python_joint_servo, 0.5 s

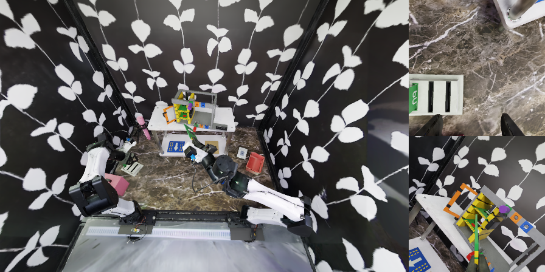R joints 68 62 65 6 33 -44, 223 -17 458, 82 55 12, 38 -70 61, 3. L joints 26 85 72 -65 22 44, 294 383 164, 36 -25 -90, -36 -93 12, 56. Camera -125 -57 908, 64 0 -77, 2 -100 2
right.servo_j([1.180, 1.082, 1.138, 0.103, 0.573, -0.764])
right.gripper.move(0.003)
left.servo_j([0.454, 1.477, 1.265, -1.134, 0.382, 0.771])
left.gripper.move(0.056)

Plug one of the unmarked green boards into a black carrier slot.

right.servo_j([1.167, 1.094, 1.141, 0.122, 0.554, 0.019])
right.gripper.move(0.000)
left.servo_j([0.410, 1.274, 1.179, -1.164, 0.669, 0.655])
